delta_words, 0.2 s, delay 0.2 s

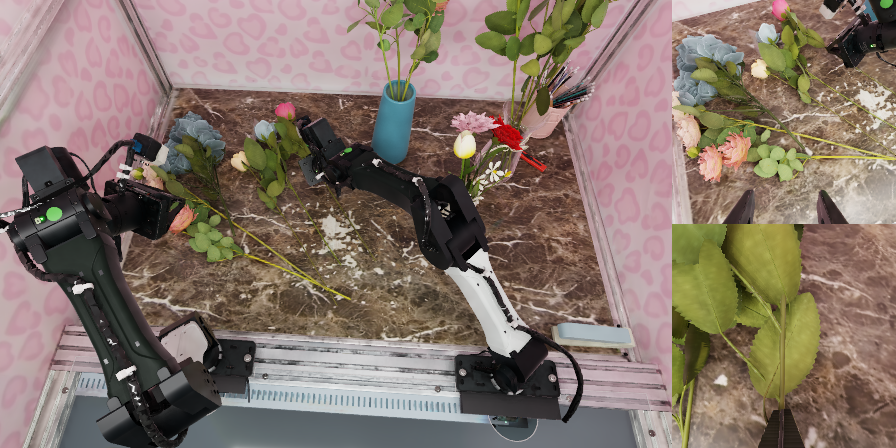R -55 829 593, -30 77 57, 87 -3 49, 2. L -284 590 349, 28 72 64, 92 0 -40, 40. Camera 871, 0 89 46, 100 0 0

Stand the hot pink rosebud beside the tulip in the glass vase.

R left 12 up 78 away 16 tipaway 11 cw 4 tipleft 6 close 2 L right 0 open 1
